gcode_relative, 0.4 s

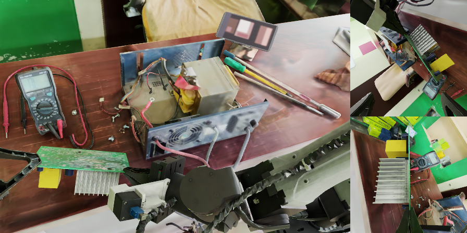R 133 -27 112, 65 67 -35, 65 -26 72, 2. L 106 127 219, 47 -69 -55, 2 63 -77, 93. Camera -81 3 573, 55 -25 -80, -26 -96 12

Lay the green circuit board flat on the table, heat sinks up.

T1 G91 G1 X-15.5 Y6.0 Z14.3 A19.5 B25.9 C-7.0 S0.0
T2 G91 G1 X-0.1 Y0.2 Z-0.3 A0.0 B0.0 C0.0 S92.7
